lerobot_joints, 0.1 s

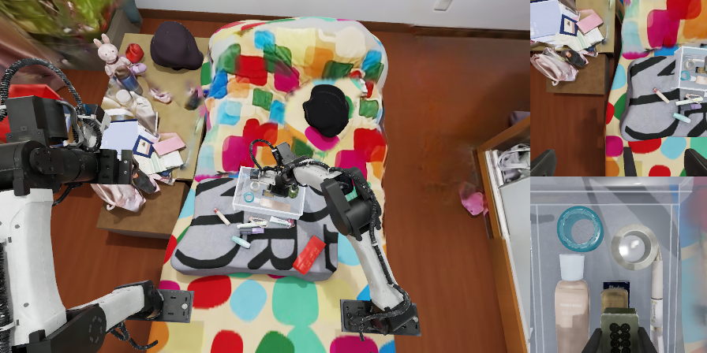R joints 31 149 101 -27 -17 -50, 410 -1 57, 5 37 -93, 99 -12 0, 23. L joints 13 77 98 -84 6 11, 276 352 478, 45 -1 -89, -1 -100 0, 94. Camera 26 17 1016, 41 1 -91, 5 -100 1
{"right_j1.pos": 31.4, "right_j2.pos": 149.2, "right_j3.pos": 100.5, "right_j4.pos": -27.2, "right_j5.pos": -16.9, "right_j6.pos": -49.9, "right_grip.pos": 25, "left_j1.pos": 12.5, "left_j2.pos": 77.5, "left_j3.pos": 98.3, "left_j4.pos": -84.2, "left_j5.pos": 6.2, "left_j6.pos": 11.3, "left_grip.pos": 100}

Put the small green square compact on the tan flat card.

{"right_j1.pos": 31.6, "right_j2.pos": 149.3, "right_j3.pos": 100.5, "right_j4.pos": -27.2, "right_j5.pos": -16.9, "right_j6.pos": -50.0, "right_grip.pos": 14, "left_j1.pos": 12.5, "left_j2.pos": 77.5, "left_j3.pos": 98.3, "left_j4.pos": -84.2, "left_j5.pos": 6.2, "left_j6.pos": 11.3, "left_grip.pos": 100}
